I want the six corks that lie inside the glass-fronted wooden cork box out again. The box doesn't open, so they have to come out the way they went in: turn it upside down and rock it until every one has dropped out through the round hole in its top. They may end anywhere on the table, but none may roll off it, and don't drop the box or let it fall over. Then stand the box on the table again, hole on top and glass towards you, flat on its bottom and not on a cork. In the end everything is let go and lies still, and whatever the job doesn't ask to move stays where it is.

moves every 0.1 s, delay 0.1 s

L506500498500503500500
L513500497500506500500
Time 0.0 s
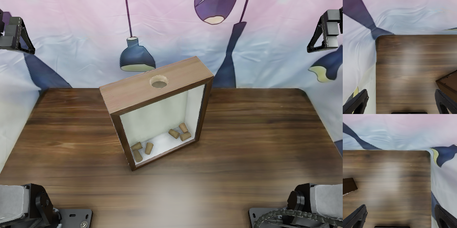C552 R581564340500588547600499502093 L414567341500589545600500500093

L528500492501513499500
L541500488501519499500
L557499481502526499500
L567496478503530498500
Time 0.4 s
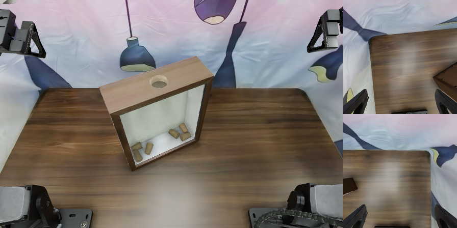C552 R581564340500588547600499502093 L422568340506589545599500487093

L572497476503533498500
L572498476503533498500
L572500476502533498500
L572500477502533497500
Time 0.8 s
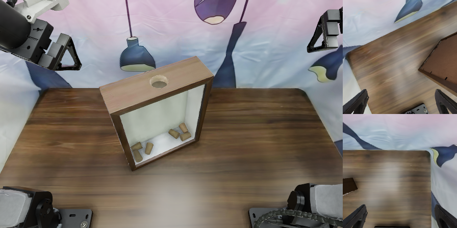C552 R581564340500588547600499502093 L445567333523588542588500453093

L571499478503532497500
L571499480503532497500
L567503484502530498500
L562505488502527498500
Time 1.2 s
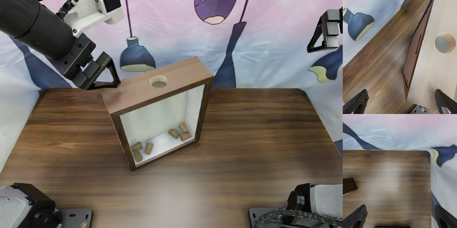C552 R581564340500588547600499502093 L468568325538587532565500424093

L549503493503520497500
L538501495503515496500
L524500498503509496500
L515502500501506497500
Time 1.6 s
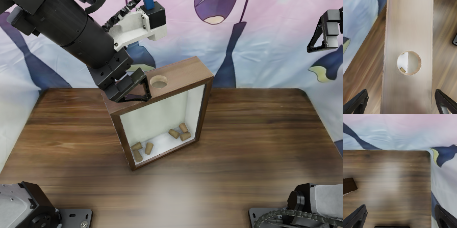C552 R581564340500588547600499502093 L483571322544586524548500412093

L509502500500504498500
L506503499500503499500
L505503498
L504503498
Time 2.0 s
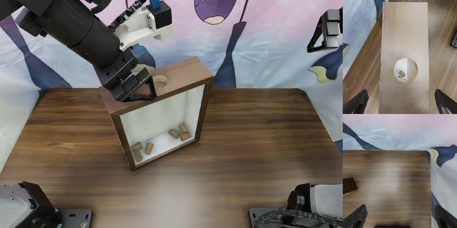C552 R581564340500588547600499502093 L485571323546585525546501411093

L504502498
L503501498
L503501497
L502501498
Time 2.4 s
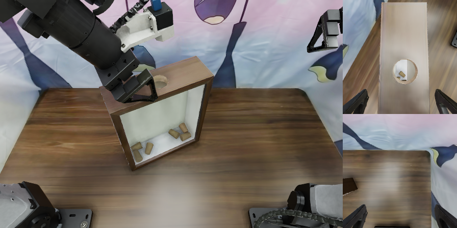C552 R581564340500588547600499502093 L485571322546585524546501411093

L501500498
hold
hold
hold
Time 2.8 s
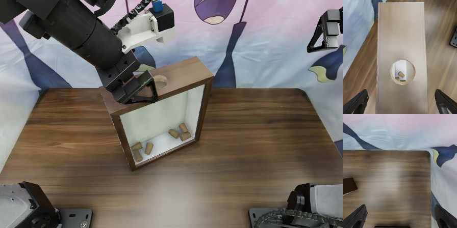C552 R581564340500588547600499502093 L486571322547585523545500410093

L505505503499500501500
L510510506499500502500
L514518508499499503500
L515524509499499504500
L511525509499498504500
L509522510499497504500
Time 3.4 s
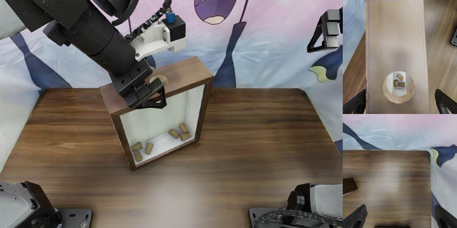C552 R581564340500588547600499502093 L490577323545587520542500409093

L507517510500496503500
L506514508500497502500
L503509506500497502460
L500506505500497501460
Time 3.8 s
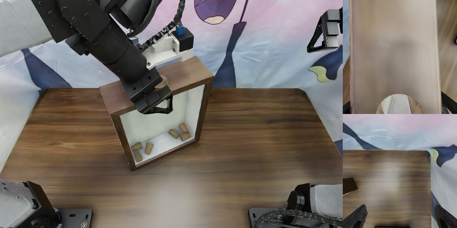C552 R581564340500588547600499502093 L493582324542588520542500409085

L500504503500497501460
L500504502499498501460
L500503502499498501460
L501503503500498500460
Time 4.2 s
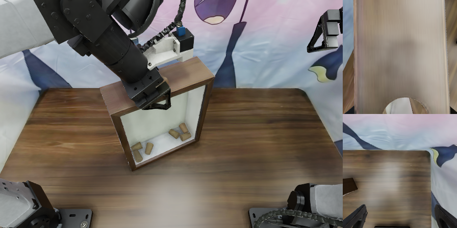C552 R581564340500588547600499502093 L493582325542588520543500409073

L508488508504498495490
L515473513508499489490
L520454516512499484490
L524435519516499479490
L522428520515496477490
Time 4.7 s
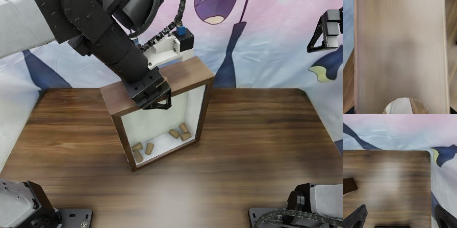C552 R581564340500588547600499502093 L493582325542588520544500410073

L518421519513492476490
L513415520510485472490
L508414522506480469490
R496500500501500499500 L503417523502475465490
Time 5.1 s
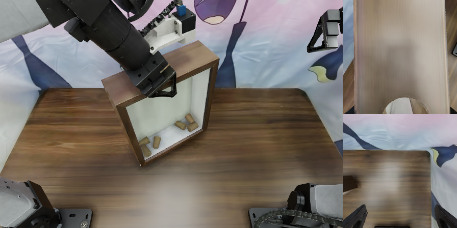C552 R581564340500588547600499502093 L495574327546585524551497414073

R491499499502500499500 L498417525500471462490
R479498496506499499500 L495421522499471460490
R469494492509498498500 L493419517500472458490
R460487487516498499500 L492416511502475454490
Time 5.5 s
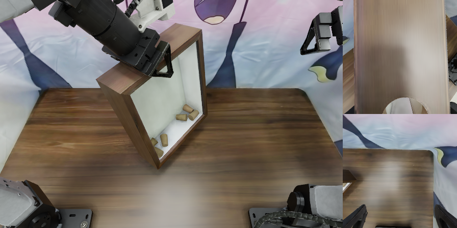C552 R576566339498588547600499505093 L490571333548583528574478436073

R456481485521499501500 L492415507504477452490
R457477481526501506500 L493417505505480450490
R460472480530503511500 L494418504507482448490
R467467480532506519500 L496420503510485447490
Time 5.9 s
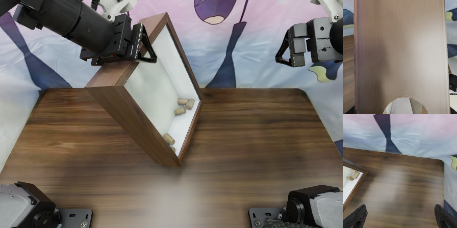C552 R559562331492579561599499515093 L482568334555576534583455467073

R472463482533507526500 L496419502513487446490
R478461486530509534500 L497418501517489445490
R481461489527510539500 L498416500521490444490
R485462492522511543500 L499415499525491444490
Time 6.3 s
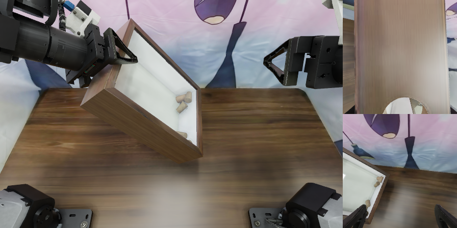C552 R548555321473554580596516521093 L473573333563565543572431497073

R486464495518510546500 L500413499529491444490
R488467497513511549500 L500411499533491444490
R488468498510511551500 L498410499536490443490
R486472498505511553500 L497412498538489443490
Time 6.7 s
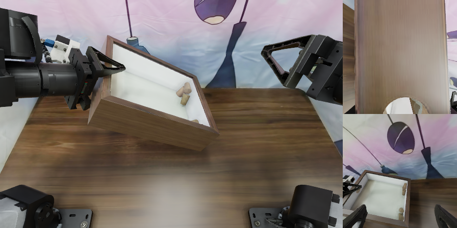C552 R541550316458528586584548525093 L468580332567550555551415515073

R485477499501511554500 L495415496540488442490
R483485499496511554500 L496418496539489447490
R481492499493511554500 L496421496538489451490
R477502497490511552500 L496415497539490456490
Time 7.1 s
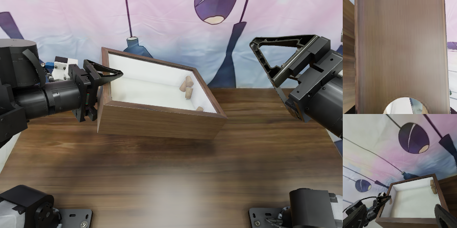C552 R531550313452509587557579523093 L468586333569539561533408521073

R474510496488511549500 L496409497539492460490
R471521494487511543500 L498401497541495464490
R473528493487511538500 L500392496542497468490
R479529493489511532500 L502384497543499471490
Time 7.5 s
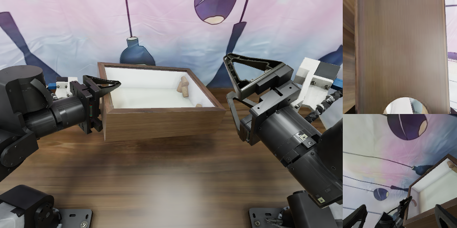C552 R519559311455502589526596511093 L466594332566534567521406527073

R485526494490510527500 L503377498545500474490
R492517496493508522500 L504372499546502476490
R496511497495506516500 L504371499546502477490
R501504499497505512500 L503373497545503478490
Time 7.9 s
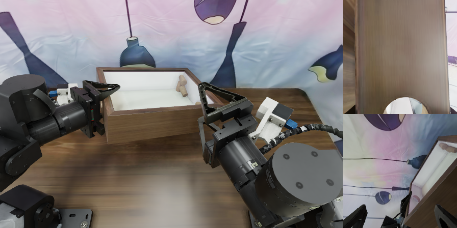C552 R511571308461502592510599502093 L466595333565532569516405528073

R503499500498504509500 L503376497544503478490
R504499500499503505500 L503380497544503480490
R503500500499502503500 L504386498542503482490
R503501500 L503396499540503485490
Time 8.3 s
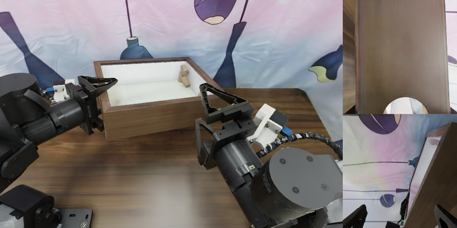C552 R511571308463501593502600500093 L467589332567523571510403522073

R502501500 L501409500536501487490
R502501500 L500426500532500489490
L498442500526498491490
L496455502522497493490
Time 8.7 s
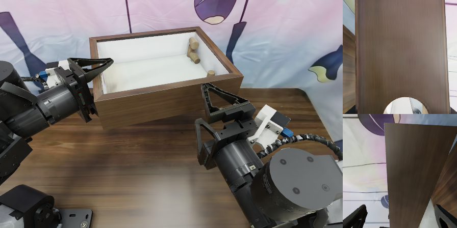C552 R511571308464501593500600500093 L469574332571507570503400507073

L495462502518496494490
L495466502517496495490
L496469502515497495490
L496470501515497495490
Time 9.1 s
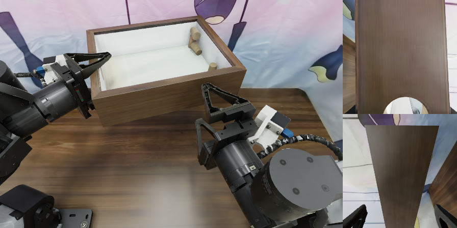C552 R511571308464501593500600500093 L468571332571502571501400502073

L497471500514498496490
L499471499514499496490
L499472499514500496490
L500472498514500496490
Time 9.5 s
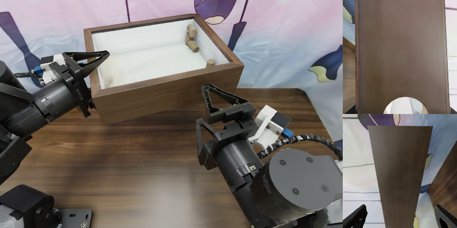C552 R512571308464501593501600500093 L468571333569502572501400502073

L500472498514501496490
L501471497514501496490
L500471498514501495490
L500471498514501495490
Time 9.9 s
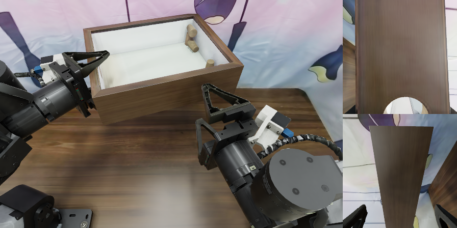C552 R512571308464501593501600500093 L468571333569502572501400501073

L500472498513500495490
L500472498513500495490
L500472498513500495490
R497500506500499500500 L499472498513500495490
R494500513499498501500 L499471498513500495490
R494500519 L499471498514500495490
R493500521498499502500 L500471498513500495490
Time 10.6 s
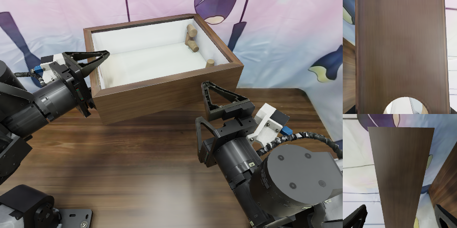C552 R512571311465501594501600499093 L468571333569502572501400501073

R492499513498497501500 L500471498513500495490
R491498505499497501500 L499471498514500495490
R492495501499497502500 L498471498514500495490
R494494500500498502500 L499471498514500495490
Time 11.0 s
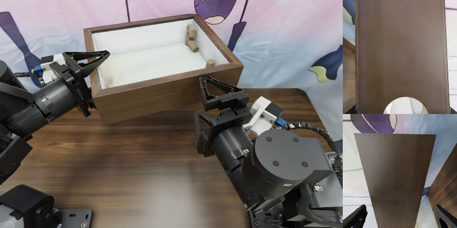C552 R511573315465502594501600498093 L468571333569502572501400501073

R495493501 L500470497514500495490
R495493501 L500469497514500495490
R496493501 L499468498514500495490
R498493501 L499468498514500495490
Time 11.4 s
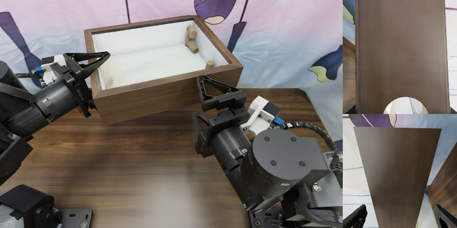C552 R510573315464503593501600498093 L468572333569502572501400502073

R500495501 L499468498514500495490
R500497500 L499468497514500495490
L499468498514500495490
L499468498514500495490
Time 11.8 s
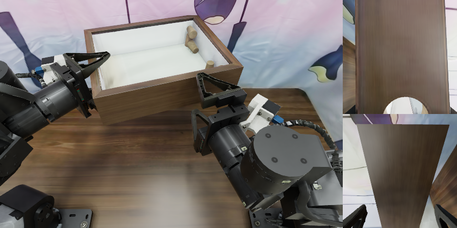C552 R510572315464502593500600498093 L468572333569502572501400502073

L499468497514500495490
L499468497514500495490
L499468497514500495490
R500501505500499500500 L499469498514500495490
R500502510 L499468497514500495490
R502503519 L499468497514500495490
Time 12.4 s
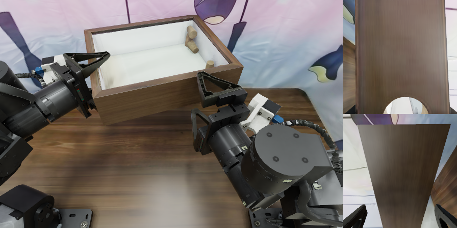C552 R510571316464502593499600498093 L468572333569502572501400502073

R503504524499497500500 L499469497514500495490
R505505528499496499500 L499469498514500495490
R506505528500495499500 L499468497514500495490
R507506528500494499500 L499469497514500495490
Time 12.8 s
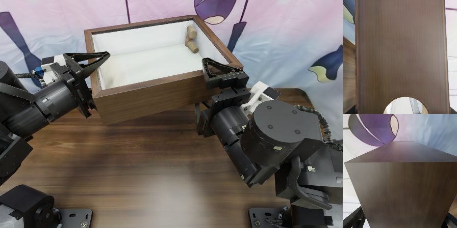C552 R513571325467501594497600498093 L468572333569502572501400502073

R506508528500494498500 L500469497514500495490
R505509523499494498500 L499469498514500495490
R503509517499495498500 L499469498514500495490
R498509508499495498500 L499469498515500495490
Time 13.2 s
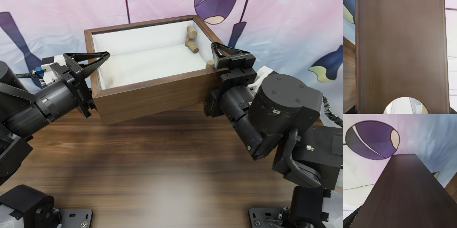C552 R518570336468501595497600497093 L468572333569502572501400502073

R496509502499496498500 L500469497515500496490
R496507499500497498460 L499469498514500496490
R498506499500498499460 L499470498514500496490
R499502499501499500460 L499481498510500498490
